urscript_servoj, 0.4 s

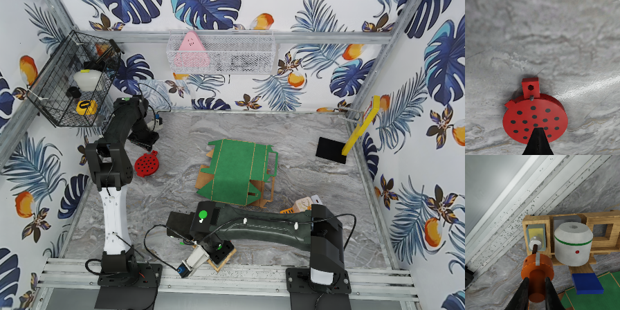R joints 80 103 90 -78 0 -55, 56 19 145, -2 -2 -100, 70 71 -3, 17. L joints 3 140 131 -81 0 23, 470 331 71, -2 0 -100, -34 -94 0, 0. Camera -116 -43 903, 56 3 -83, 3 -100 -1
servoj([1.3980, 1.7962, 1.5627, -1.3538, -0.0024, -0.9609]) # right
rq_move(208) # right
servoj([0.0587, 2.4482, 2.2788, -1.4171, -0.0012, 0.4099]) # left
rq_move(255) # left

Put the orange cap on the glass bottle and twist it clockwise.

servoj([1.4171, 1.7915, 1.5541, -1.3462, -0.0006, -1.0237]) # right
rq_move(245) # right
